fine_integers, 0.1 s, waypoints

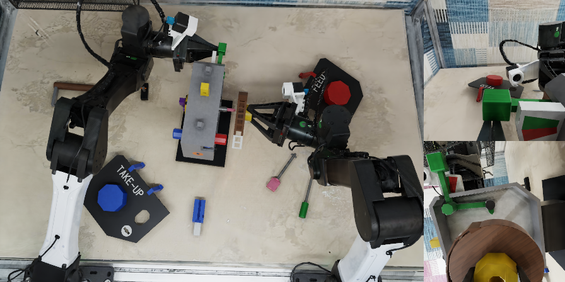R 377 -103 133, 35 93 -8, -15 -3 -99, 36. L 514 -10 170, -11 -99 0, -99 11 0, 0. Camera 33 -11 1002, 30 0 -95, 3 -100 1
37692,-10272,13261,-16036,4089,-1741,3595,51416,-990,17014,11276,-12569,11350,0

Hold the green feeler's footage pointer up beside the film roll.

37891,-10635,13396,-16035,4159,-1770,0,51372,-1055,17029,11279,-12566,11402,0
